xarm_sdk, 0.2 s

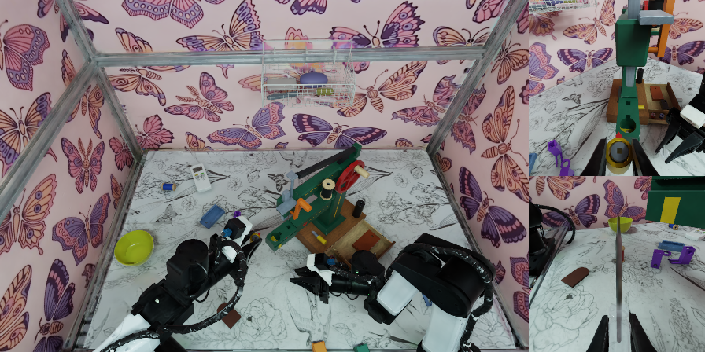R 201 1 89, 18 97 -17, 98 -19 -3, 17. L 230 104 243, 69 -68 -24, -71 -71 -3, 23. Camera -108 70 880, 64 1 -77, 0 -100 -2
right.set_servo_cartesian([200.9, 0.8, 89.5, -170.6, -80.1, 69.9])
right.set_gripper_position(156)
left.set_servo_cartesian([230.0, 104.0, 242.8, -172.3, -75.9, -52.5])
left.set_gripper_position(212)

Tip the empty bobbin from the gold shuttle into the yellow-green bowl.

right.set_servo_cartesian([201.4, -31.6, 106.8, -133.3, -74.2, 33.1])
right.set_gripper_position(20)
left.set_servo_cartesian([232.1, 132.4, 213.1, -165.4, -67.1, -49.0])
left.set_gripper_position(110)
